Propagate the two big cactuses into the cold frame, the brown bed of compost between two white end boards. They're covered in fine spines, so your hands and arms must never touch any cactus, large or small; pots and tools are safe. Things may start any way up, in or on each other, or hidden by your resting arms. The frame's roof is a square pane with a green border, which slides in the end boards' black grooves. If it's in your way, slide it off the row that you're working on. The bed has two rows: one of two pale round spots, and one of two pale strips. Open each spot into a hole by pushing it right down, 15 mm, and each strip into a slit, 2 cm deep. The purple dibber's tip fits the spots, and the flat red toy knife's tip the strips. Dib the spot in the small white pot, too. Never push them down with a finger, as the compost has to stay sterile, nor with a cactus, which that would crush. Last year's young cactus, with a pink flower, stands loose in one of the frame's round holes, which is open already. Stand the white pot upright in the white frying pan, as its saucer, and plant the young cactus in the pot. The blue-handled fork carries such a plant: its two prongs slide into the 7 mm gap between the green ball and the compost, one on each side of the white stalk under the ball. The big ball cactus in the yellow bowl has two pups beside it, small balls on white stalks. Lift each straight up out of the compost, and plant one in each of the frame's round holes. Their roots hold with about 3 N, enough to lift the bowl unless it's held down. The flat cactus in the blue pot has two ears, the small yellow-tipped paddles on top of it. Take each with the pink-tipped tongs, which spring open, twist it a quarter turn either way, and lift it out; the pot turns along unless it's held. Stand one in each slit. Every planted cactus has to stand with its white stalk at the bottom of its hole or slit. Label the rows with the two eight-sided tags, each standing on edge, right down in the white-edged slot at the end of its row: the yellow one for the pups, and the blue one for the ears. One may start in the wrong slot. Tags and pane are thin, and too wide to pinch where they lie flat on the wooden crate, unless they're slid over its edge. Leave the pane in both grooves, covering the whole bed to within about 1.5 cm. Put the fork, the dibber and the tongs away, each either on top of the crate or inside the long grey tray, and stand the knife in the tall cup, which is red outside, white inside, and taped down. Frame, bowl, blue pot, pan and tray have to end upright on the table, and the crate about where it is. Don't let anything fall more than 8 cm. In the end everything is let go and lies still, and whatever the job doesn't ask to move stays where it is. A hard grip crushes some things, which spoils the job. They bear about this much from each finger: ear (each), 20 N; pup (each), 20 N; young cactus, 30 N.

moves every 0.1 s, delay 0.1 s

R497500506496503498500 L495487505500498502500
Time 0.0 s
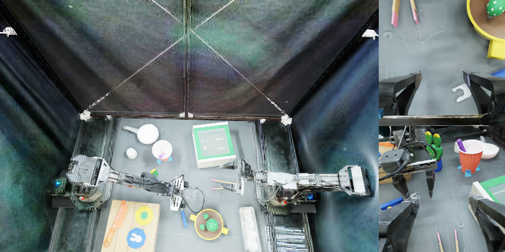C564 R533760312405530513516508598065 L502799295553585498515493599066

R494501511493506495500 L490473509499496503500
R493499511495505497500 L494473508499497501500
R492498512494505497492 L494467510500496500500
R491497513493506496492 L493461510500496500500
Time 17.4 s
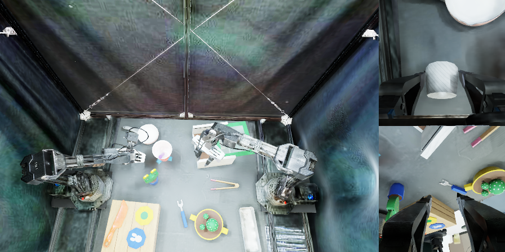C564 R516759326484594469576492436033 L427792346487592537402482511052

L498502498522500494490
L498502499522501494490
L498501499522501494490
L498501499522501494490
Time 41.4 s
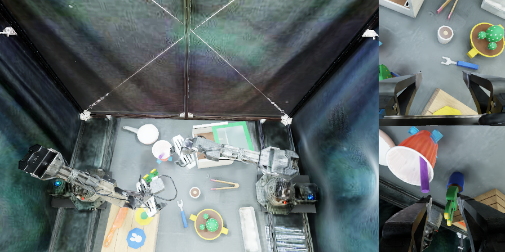C564 R481763333458590506546527415033 L473764289557581515455515588065

R475501502505504506500 L477489495496503502500
R479502501504503505500 L477491496495503503500
R480503503504504505500 L472489498494503503500
R478505504505504505500 L466485498493503503500
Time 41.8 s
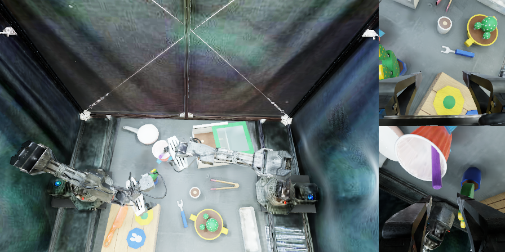C564 R473765335453587515538535414033 L462758288556583508458520589065

R484502501504502504500 L478491498496503503500
R491499498502500503500 L477493499496503503500
R495497498 L472492499494504504500
R497497498 L465489499493504504500
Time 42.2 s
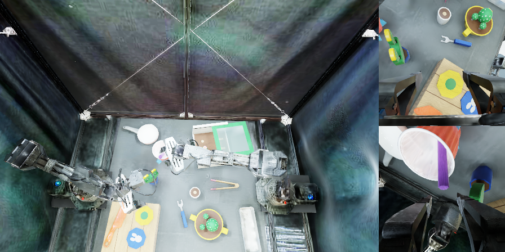C564 R469767336451585519534539414033 L452753288554584500461525589065

R498498498 L478493500495502503500
R498497498 L478494501495502503500
R498498498 L476494501495502503500
R497498498 L475493502495502503500
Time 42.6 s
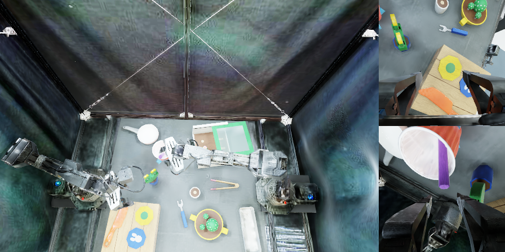C564 R469766336450585519534539414033 L441749288552585492464531588065

R498498499 L479495500496503503500
L487497500497502502500
L490499500498501502500
L492500500498501502500
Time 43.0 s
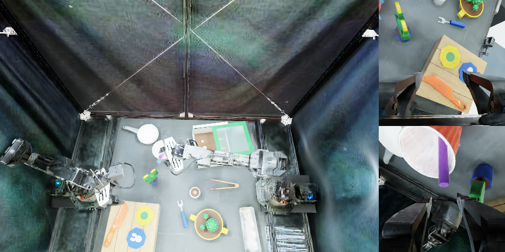C564 R469766336450584519534539414033 L433746288551585486466535587065

L493500500499501502500
L495500500499501502500
L495500499
L496501499499501502500
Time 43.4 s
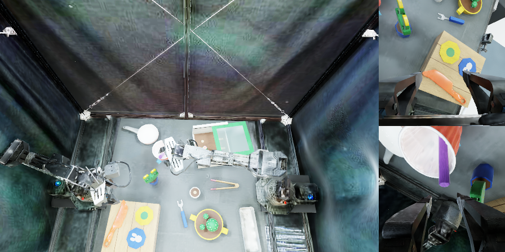C564 R468766336450584519534539414033 L430745288551585484466537587065

L496500499
L498501499499501502500
hold
L503503499
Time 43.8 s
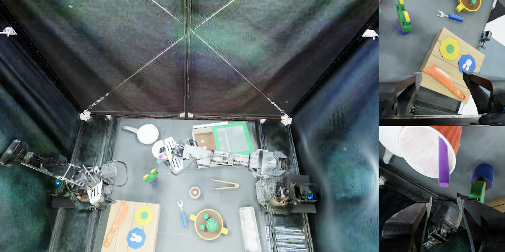C564 R468766336450584519534539414033 L427744288550584482467538586065

L504503499
L504503499
L504503499
L503501499
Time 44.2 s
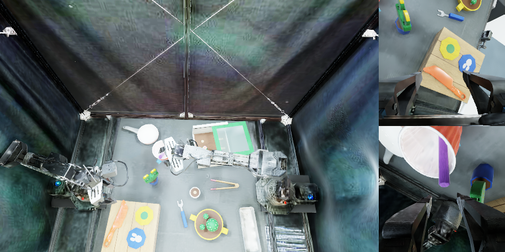C564 R468766336450584519534539414033 L427744288550585482467538586065

L502500499
hold
hold
hold
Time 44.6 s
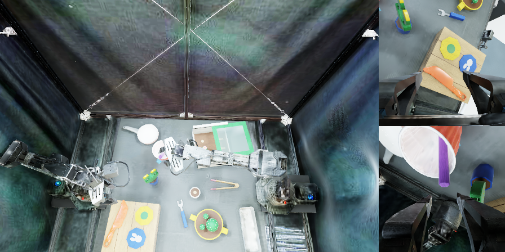C564 R468766336450584519534539414033 L428745288549585482467537587065

hold
R499507502
R497514505
R496519506
R498520507
R499517508
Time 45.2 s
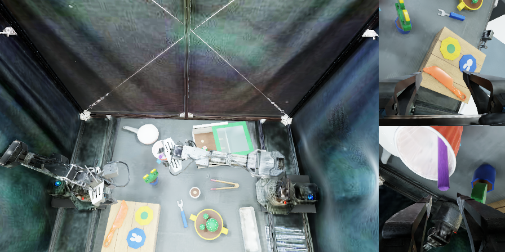C564 R467769336449584519534539415033 L428745288549585482467537587065

R501513508
R502512507
R502512507
R502513507
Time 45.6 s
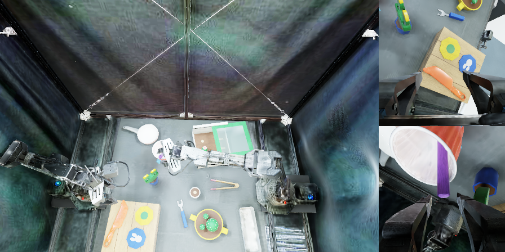C564 R465772337449584519533539414033 L428745288549585482467537587065

R502513508
R502512508
R503511507
R503507506
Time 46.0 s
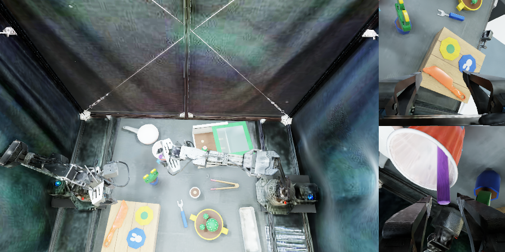C564 R465775338449584519533539414033 L428745288549585482467537587065

R504507504
R504506504
R504504505
R505505505
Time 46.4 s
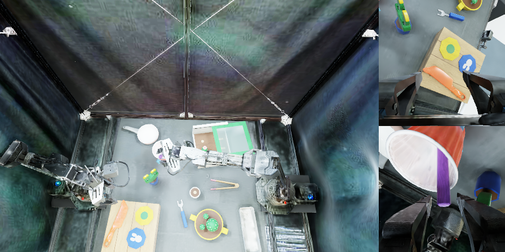C564 R465776338449584519533539414033 L428745288549585482467537587065

R503504504
R501502502
hold
hold
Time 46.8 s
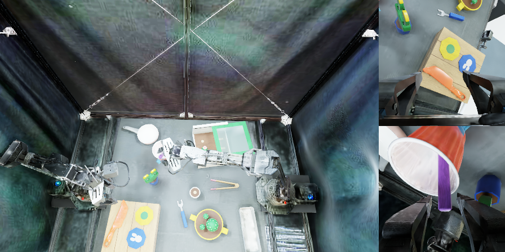C564 R465777339449584519533539414033 L428744288549585482467537587065

hold
R500499500501500499466
R501500500501500499466
R500500499500500500480
R499498500500500500483
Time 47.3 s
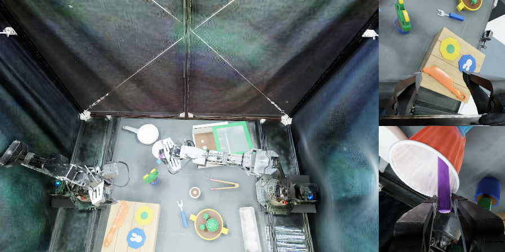C564 R466777339450585519534540415018 L428744288549585482467537587065

R499498499500500500483
R500500499500500500483
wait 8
R500486500
R499473500
R499461500
R499451499
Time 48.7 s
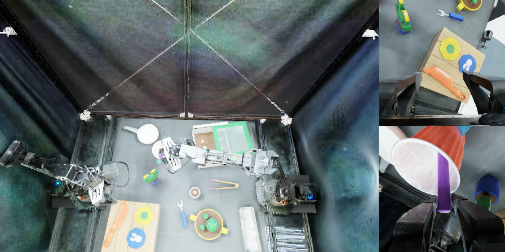C564 R466774339452586519534538414018 L428744288549585482467537587065

R499445500
R500444499
R500443499
R502443499500499502490
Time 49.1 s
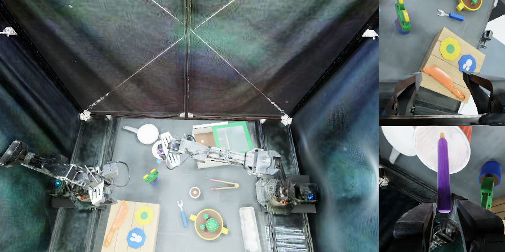C564 R466760339452586519534538414018 L428744288549585482467537587065

R517445505496495503490
R531448513493491503490
R539463525492492502490
R541479532492494501490
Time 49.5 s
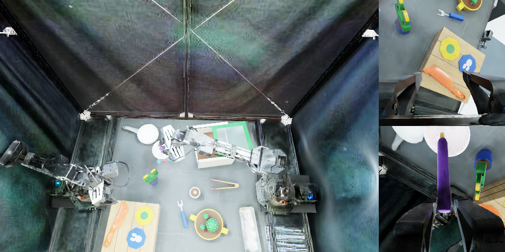C564 R471744340450586510541534416018 L428744288549585482467537587065

R539492527492494500490
R525496514494496500490
R524500512493496500490
R528508512492494500490
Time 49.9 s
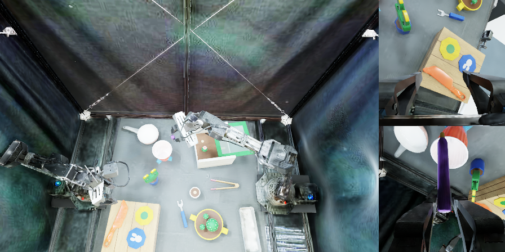C564 R483741349450586500546527416018 L428744288549585482467537587065

R534510517491493500490
R526505517494497500490
R527504514493497501490
R530506510492494501490
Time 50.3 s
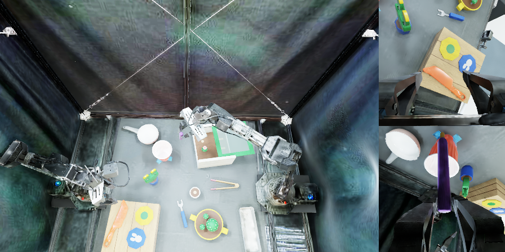C564 R492745355451587490552520417018 L428744288549585482467537587065

R536510513490493501490
R527506512493497501490
R525507513493498501490
R526510512493495502490
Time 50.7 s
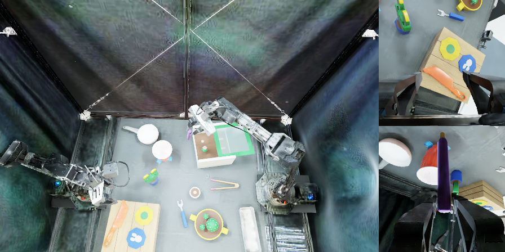C564 R501749359452585480557513419018 L428744288549585482467537587065

R531513516492495502490
R524510515494498502490
R521513512495499499490
R519516506495498498490
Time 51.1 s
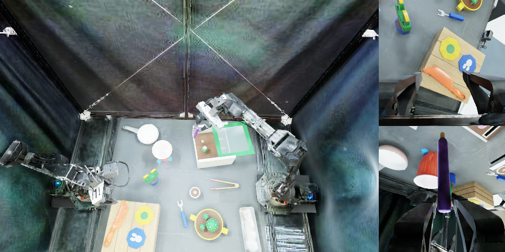C564 R511752365451583472561510421018 L428744288549585482467537587065

R520518506495498497490
R518516508495500497490
R515512507496499498490
R511510504496499498490
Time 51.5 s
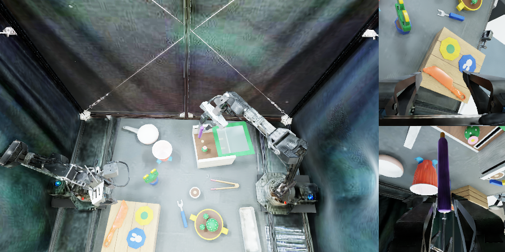C564 R516756367454583468563505423018 L428744288549585482467537587065

R508511501497500499490
R505511501497500499490
R505512500
R505512501
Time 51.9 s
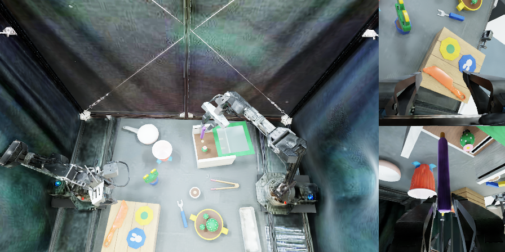C564 R519759368456583466564503423018 L428744288549585482467537587065

R505512500498500499490
R504511501
R503508501
R503506501
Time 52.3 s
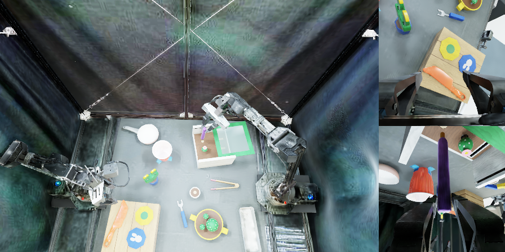C564 R519761368456583466564502423018 L428744288549585482467537587065

R503504501
R502503500
R502504500
R502503500
R502503501
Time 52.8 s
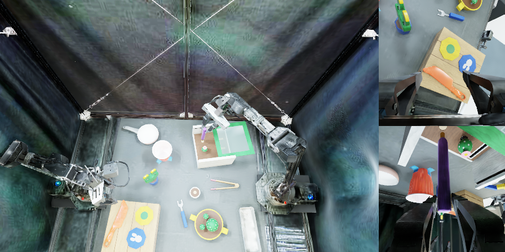C564 R520762368457583465564501423018 L428744288549585482467537587065

hold
hold
hold
hold
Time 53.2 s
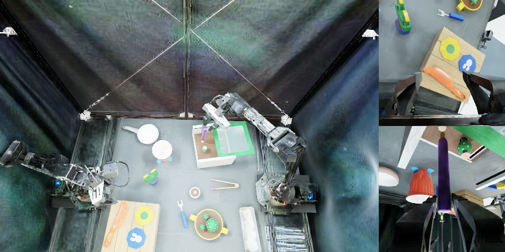C564 R520763368456583465564501423018 L428744288549585482467537587065

hold
R499503500
R500506501
R501509501
R501510500499500499490
R502512500
R503513500499500498490
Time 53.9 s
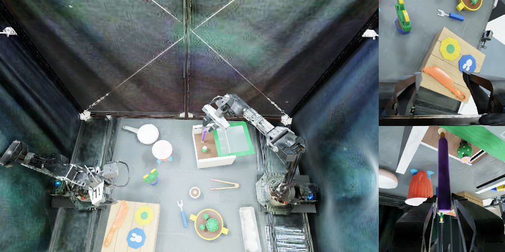C564 R520765368457583464564500423018 L428744288549585482467537587065

R502509500
R502510500
R502511499
R503512499
